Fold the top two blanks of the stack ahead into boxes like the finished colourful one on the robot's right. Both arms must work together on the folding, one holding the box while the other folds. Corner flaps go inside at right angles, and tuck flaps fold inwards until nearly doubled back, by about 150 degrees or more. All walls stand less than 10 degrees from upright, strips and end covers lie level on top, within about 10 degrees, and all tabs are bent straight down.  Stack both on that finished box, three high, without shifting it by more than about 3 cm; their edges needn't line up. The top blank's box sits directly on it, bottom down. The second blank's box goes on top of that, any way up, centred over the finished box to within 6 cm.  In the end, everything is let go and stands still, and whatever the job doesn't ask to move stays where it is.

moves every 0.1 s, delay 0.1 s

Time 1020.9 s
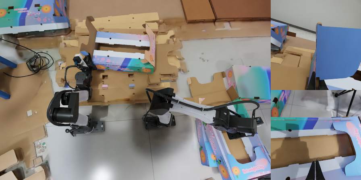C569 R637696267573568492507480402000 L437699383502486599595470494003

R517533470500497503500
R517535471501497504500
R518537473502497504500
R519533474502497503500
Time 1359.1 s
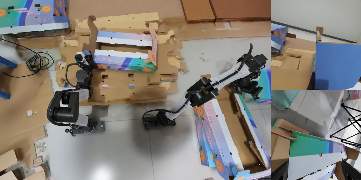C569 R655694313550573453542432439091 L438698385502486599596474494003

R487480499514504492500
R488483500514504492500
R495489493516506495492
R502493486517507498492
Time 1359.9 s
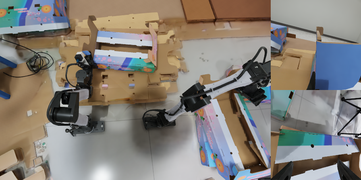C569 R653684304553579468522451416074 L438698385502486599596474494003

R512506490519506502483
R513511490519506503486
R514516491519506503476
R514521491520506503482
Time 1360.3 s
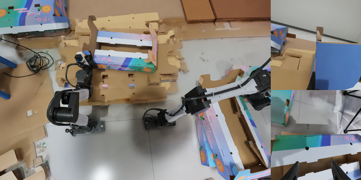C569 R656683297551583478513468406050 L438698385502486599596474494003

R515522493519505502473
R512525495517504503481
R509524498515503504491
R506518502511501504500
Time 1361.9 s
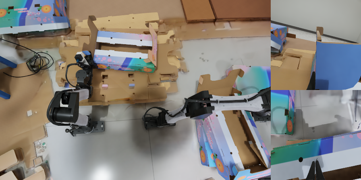C569 R661691288550587498498499400000 L438698385502486599596474494003

R503508504
R501503502
hold
hold
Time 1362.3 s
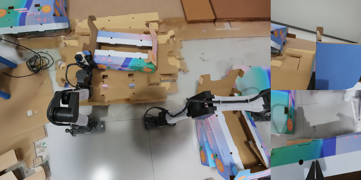C569 R662693289548588500498501400000 L438698385502486599596474494003

hold
hold
R498505500
R495509499
R491511499
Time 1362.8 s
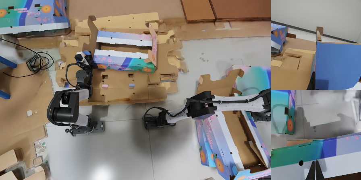C569 R662695289548588500499501400000 L438698385502486599596474494003

R488506498
R486498498500500497500
R485494497499500496500
R488493497499500496500
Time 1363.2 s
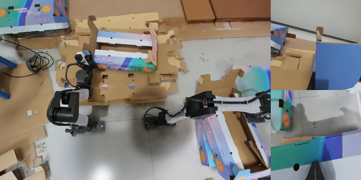C569 R660702289545589500499501400000 L438698385502486599596474494003

R491493497499500496500
R492494497499500497500
R492494497
R492494497499500497500
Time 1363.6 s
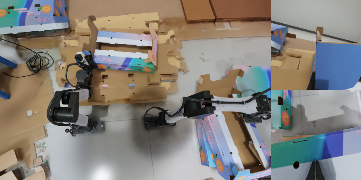C569 R658704289545589500498501400000 L438698385502486599596474494003

R492493497499500496500
R492494497500500496500
R492494497500500497500
R493494497499500497500
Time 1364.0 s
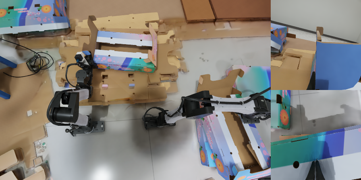C569 R657706289545589500498501400000 L438698385502486599596474494003

R494494497499500497500
R494494497499500497500
R493494497499500497500
R494494497499500496500
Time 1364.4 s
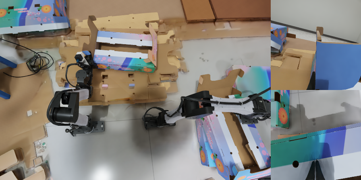C569 R657708288545589501498502400000 L438698385502486599596474494003

R494494498499500496500
R494494498499500497500
R494494497499500497500
R495492498499500497500
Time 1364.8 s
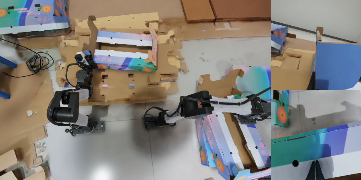C569 R656710288545589501498502400000 L438698385502486599596474494003

R495491498499500497500
R496489497499500496500
R496489498499500496500
R496482498499500497500
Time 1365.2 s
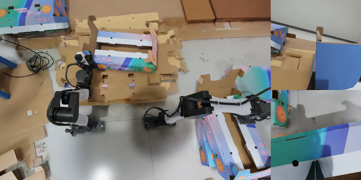C569 R656710288545589501498502400000 L438698385502486599596474494003

R496476497499500497500
R498471498499500497500
R502466498499500495500
R503473498499500495500
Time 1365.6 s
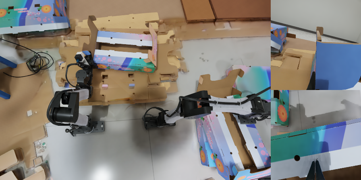C569 R655707288545590500498502400000 L438698385502486599596474494003

R502482498499500496500
R500489498
R500489498
R500489498
R500489498
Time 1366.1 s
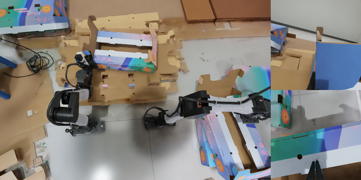C569 R655704288546589500498502400000 L438698385502486599596474494003

R500490498
R500493498
R499494498
R500495499
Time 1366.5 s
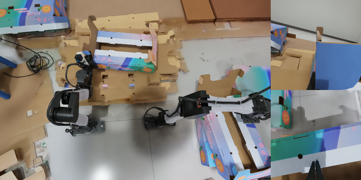C569 R656702288547588500498502400000 L438698385502486599596474494003

R500497500
hold
hold
hold
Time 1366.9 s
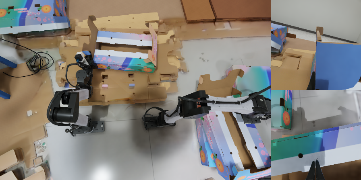C569 R656701288548588500498501400000 L438698385502486599596474494003

R489496507494499502519
R479492513489498504519
R473486517484497504532
R473483518482496503520
R473485516481497503527
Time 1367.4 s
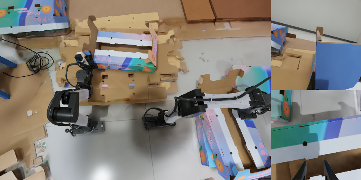C569 R648699292543590493503491400033 L438698385502486599596474494003

R474488514480498503518
R474495514480499503520
R474501513480500502512
R473506513480500502517
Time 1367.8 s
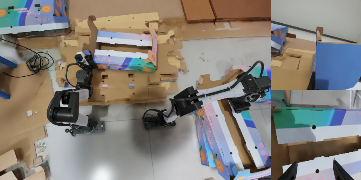C569 R638695300539589479512472405064 L438698385502486599596474494003

R470512512479501504512
R480512505484502503505
R484512504486502502511
R484513504486502502511
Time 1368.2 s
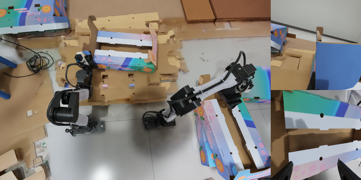C569 R629696305538586465517457411080 L438698385502486599596474494003

R482514507486501503506
R488512504489502502500
R495516501492503501500
R498520500493502501500
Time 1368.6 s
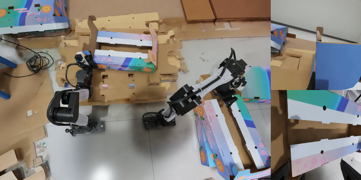C569 R624697307537583458519449416088 L438698385502486599596474494003

R499522500494501502500
R500520502495501502500
R500518502495501502500
R500519502495501501500
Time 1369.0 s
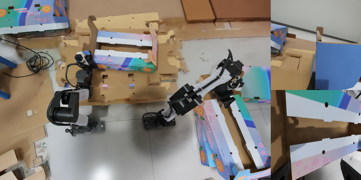C569 R623700307536582455518447417088 L438698385502486599596474494003

R501521502495501501500
R501518502495501502500
R501514501495501502500
R501513501496501502500
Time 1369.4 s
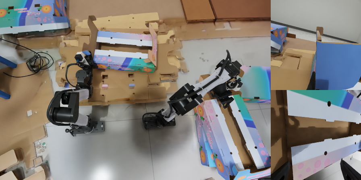C569 R623702307536581454518446418088 L438698385502486599596474494003

R501513501496500502500
R501513501496500502500
R500514501496500502500
R501512501496501502500
R501508501
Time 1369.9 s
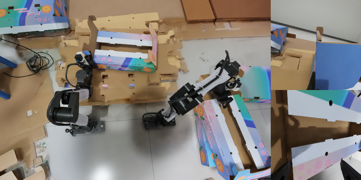C569 R623704307535581453519444419088 L438698385502486599596474494003

R501503500
hold
hold
hold
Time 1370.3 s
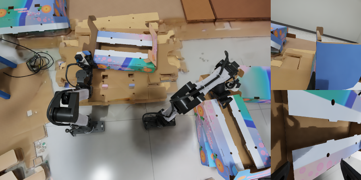C569 R623705307534580451518443420088 L438698385502486599596474494003

R498502502500498501500
R496504504
R500509500
R504511495
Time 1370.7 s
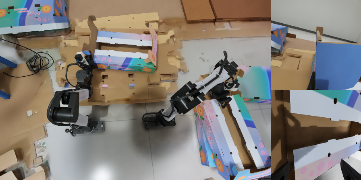C569 R623706308534580450519442421088 L438698385502486599596474494003

R506513490
R506512488
R506511486
R505510486
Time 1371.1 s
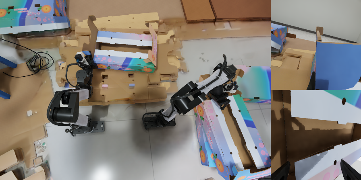C569 R625713307535580451519443420088 L438698385502486599596474494003

R503501489
R500491493
R500485497
R500482497
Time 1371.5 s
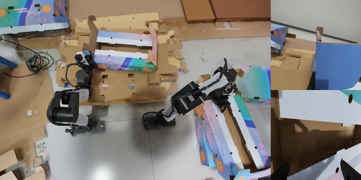C569 R626716304533580450521442421088 L438698385502486599596474494003

R502480498502499498500
R503479499503499497500
R503480499503499497500
R502481499503499497500
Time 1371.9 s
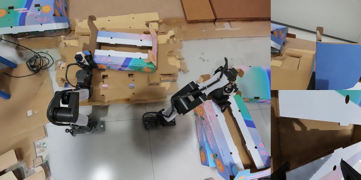C569 R626714304533580450522442422088 L438698385502486599596474494003

R502481499503499497500
R502480499503500497500
R502482499503500497500
R503484499503500496500
